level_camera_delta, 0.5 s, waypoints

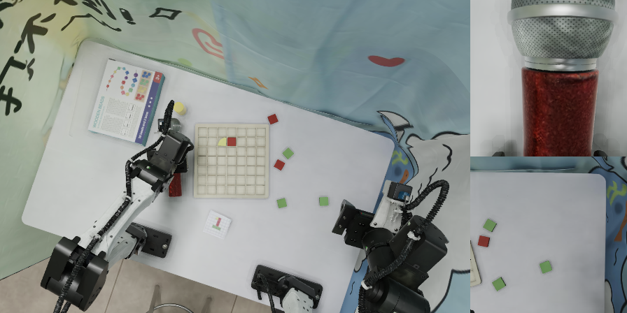R 274 726 -85, 13 88 47, 96 0 -28, 94. L -181 1008 45, -2 96 28, 100 0 7, 55. Camera 1034, 0 100 4, 100 0 0

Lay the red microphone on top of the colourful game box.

L503500501500503499499
